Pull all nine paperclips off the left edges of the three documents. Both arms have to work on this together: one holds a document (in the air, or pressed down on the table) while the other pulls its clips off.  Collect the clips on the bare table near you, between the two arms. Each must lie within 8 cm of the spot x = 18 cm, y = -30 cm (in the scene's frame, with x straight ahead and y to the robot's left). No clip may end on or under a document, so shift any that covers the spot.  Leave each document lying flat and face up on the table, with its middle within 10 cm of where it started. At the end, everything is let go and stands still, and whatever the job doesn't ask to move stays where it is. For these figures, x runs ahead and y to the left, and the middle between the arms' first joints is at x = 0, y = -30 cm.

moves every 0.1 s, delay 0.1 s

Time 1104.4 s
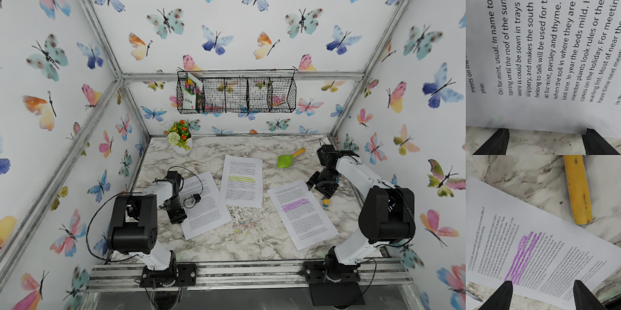C551 R594696352500600499571499430060 L439718338495600497548500412070

L527503512501496495500
L523504510501496494500
L519504508501495494500
L513495505503496490500
L510485503505496487500
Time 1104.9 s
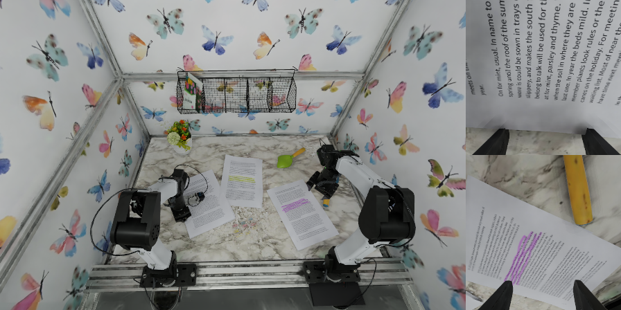C551 R594696352500600499571499430060 L442718339494600496549499413070

L507475501507497483500
L501467497509498482500
L494459489509501481500
L492456482507503480500
L495460479505504481500
